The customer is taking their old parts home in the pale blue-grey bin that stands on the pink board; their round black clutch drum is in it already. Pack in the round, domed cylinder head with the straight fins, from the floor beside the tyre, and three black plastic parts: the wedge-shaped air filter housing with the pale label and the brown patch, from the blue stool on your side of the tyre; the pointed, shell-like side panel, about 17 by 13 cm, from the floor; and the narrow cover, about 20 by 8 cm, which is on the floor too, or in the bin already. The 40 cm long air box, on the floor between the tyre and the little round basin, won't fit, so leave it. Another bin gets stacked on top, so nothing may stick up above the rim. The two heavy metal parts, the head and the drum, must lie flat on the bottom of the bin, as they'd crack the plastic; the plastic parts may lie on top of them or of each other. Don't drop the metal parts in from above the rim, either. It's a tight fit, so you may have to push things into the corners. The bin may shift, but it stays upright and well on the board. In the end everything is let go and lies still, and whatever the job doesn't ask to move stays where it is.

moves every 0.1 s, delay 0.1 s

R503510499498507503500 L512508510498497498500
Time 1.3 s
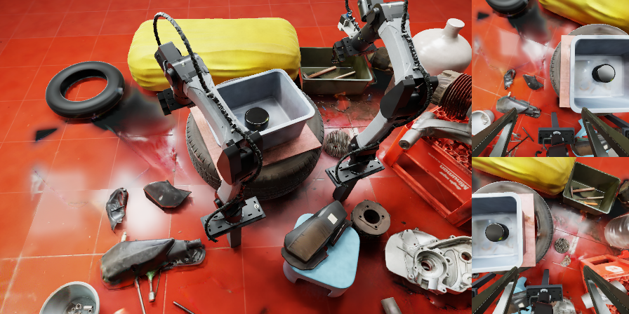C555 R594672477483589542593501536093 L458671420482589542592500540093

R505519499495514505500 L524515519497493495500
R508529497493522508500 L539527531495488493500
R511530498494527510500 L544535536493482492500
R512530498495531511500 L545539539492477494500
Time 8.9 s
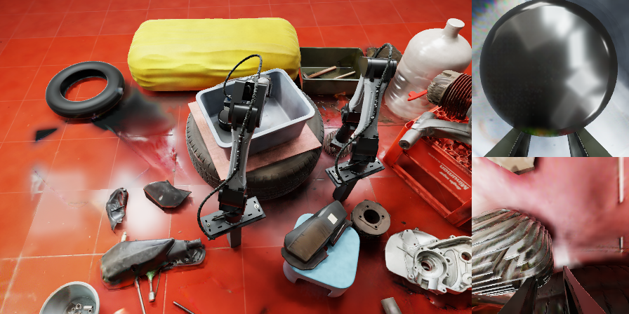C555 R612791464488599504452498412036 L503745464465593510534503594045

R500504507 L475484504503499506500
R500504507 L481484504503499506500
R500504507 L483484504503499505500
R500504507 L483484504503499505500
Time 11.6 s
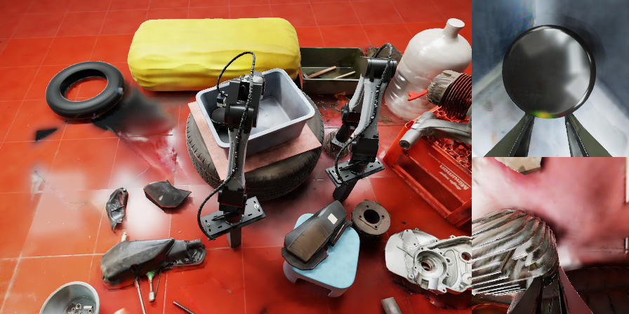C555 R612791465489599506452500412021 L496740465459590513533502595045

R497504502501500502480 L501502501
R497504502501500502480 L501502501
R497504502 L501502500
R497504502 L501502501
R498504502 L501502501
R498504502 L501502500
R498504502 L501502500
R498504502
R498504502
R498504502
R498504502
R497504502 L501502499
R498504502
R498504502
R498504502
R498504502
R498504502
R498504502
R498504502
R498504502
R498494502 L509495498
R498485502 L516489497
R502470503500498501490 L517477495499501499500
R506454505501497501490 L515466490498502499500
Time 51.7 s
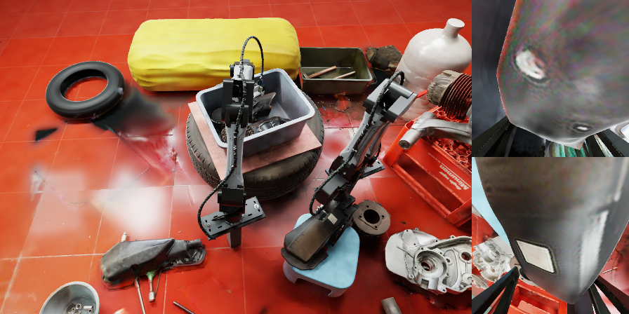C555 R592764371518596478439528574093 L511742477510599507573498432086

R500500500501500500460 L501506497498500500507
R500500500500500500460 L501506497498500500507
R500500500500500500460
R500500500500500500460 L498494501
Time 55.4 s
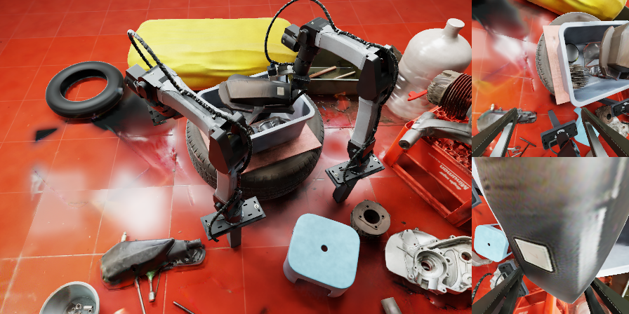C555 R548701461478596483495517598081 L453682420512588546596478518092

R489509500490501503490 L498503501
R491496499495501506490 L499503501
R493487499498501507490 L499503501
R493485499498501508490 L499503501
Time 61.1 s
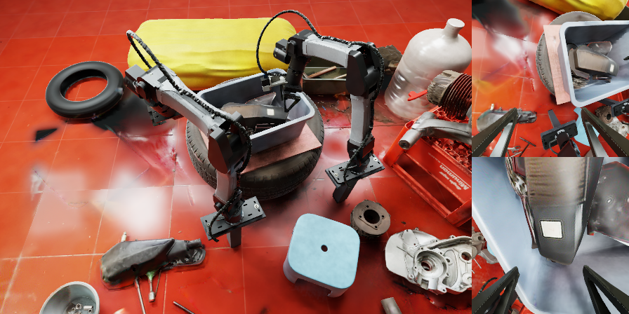C555 R544711460478594475499525597093 L452682420512588546596477519092

R500457503522511501500
R502449501525512503500
R503443500529514505500
R502447503529514506500
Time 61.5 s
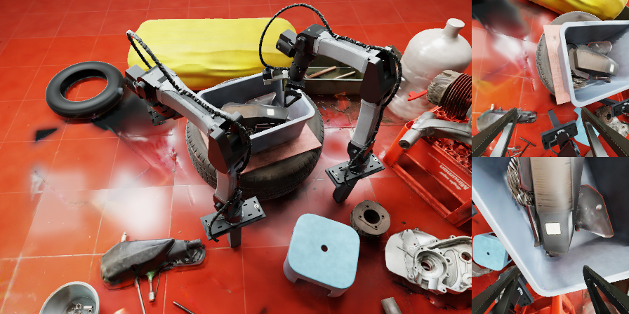C555 R544697457475597497505505600093 L452682420512588546596477519092

R501453506527514507500
R500472511519511505500
R498486514512509503500
R497494514507507502500
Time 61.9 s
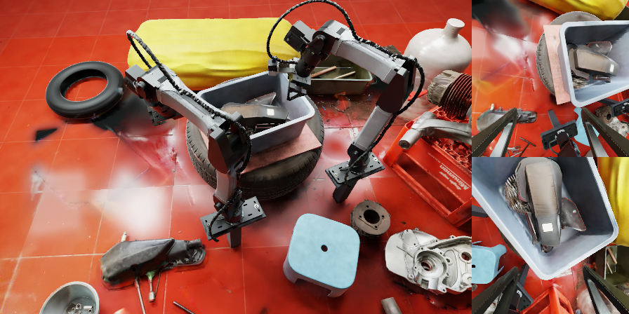C555 R546687455471594516512487598093 L452682420512588546596477519092

R496496512506505501500
R495496510505504502500
R495496509505503502500
R495497507504502502500
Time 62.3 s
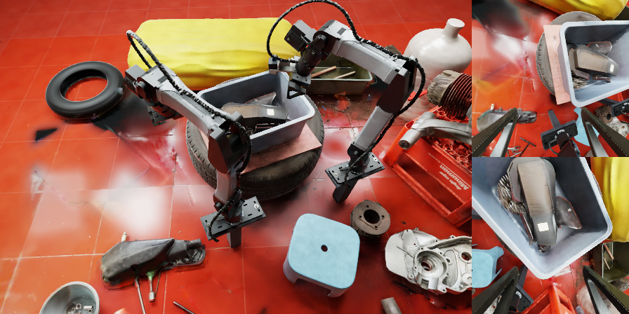C555 R546686457472594520516484597093 L452682420512588546596477519092

R496498505503501501500
R497499503
hold
hold
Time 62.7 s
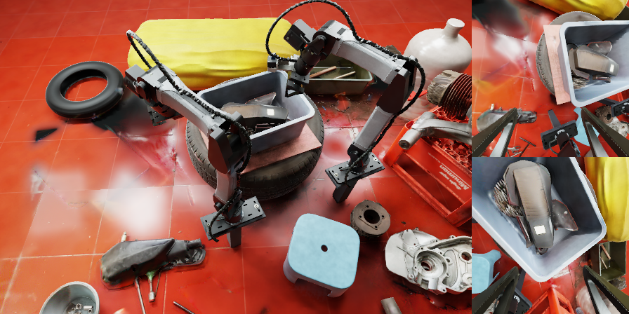C555 R545686458470593523517481597093 L452682420512588546596477519092

hold
hold
hold
hold
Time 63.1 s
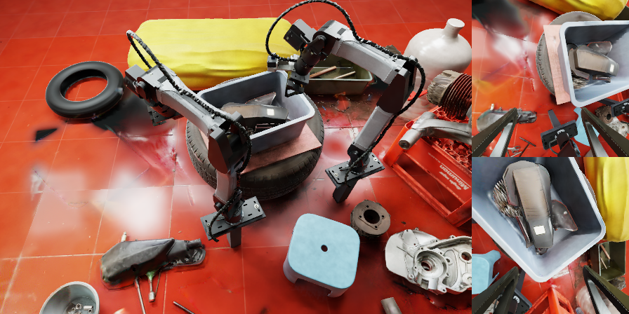C555 R545685458470593523517481597093 L452682420512588546596477519092

hold
hold
hold
hold
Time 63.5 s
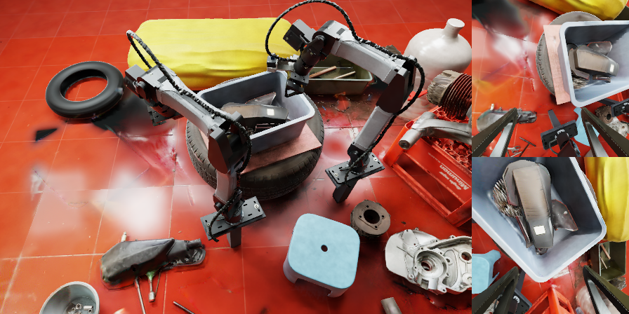C555 R544686458471593523517481597093 L452682420512588546596477519092

hold
hold
hold
hold
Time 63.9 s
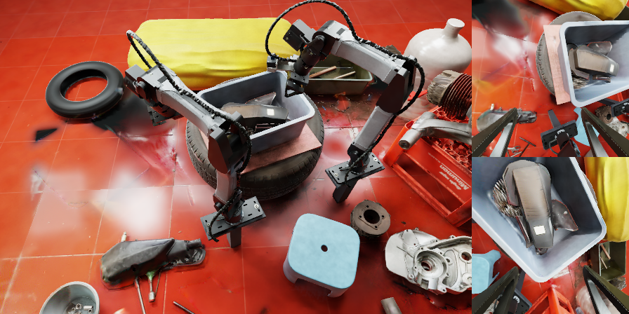C555 R544686458471593523517481597093 L452682420512588546596477519092

done
